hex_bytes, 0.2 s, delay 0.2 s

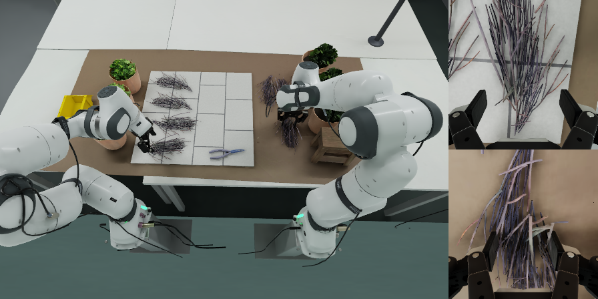R 308 1024 655, -2 99 -13, 99 0 -12, 58. L -323 980 528, 21 98 -5, 4 -6 -100, 87. Camera 1036, 0 89 45, 100 0 0

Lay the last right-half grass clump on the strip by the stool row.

7FC801800800800800CC9800800800800800800016
